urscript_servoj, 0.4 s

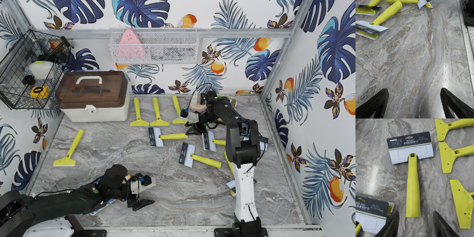R joints 9 134 110 -58 -43 -78, 458 -118 64, 0 69 -72, 100 0 0, 50. L joints -44 71 17 13 27 21, 160 43 51, 17 -79 -59, -98 -21 1, 77. Camera -128 -61 883, 62 -1 -78, -1 -100 0
servoj([0.1495, 2.3308, 1.9225, -1.0095, -0.7520, -1.3588]) # right
rq_move(117) # right
servoj([-0.7713, 1.2378, 0.2936, 0.2316, 0.4669, 0.3684]) # left
rq_move(40) # left

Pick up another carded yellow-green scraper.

servoj([0.1676, 2.3513, 1.8650, -0.9265, -0.7690, -1.3431]) # right
rq_move(106) # right
rq_move(38) # left
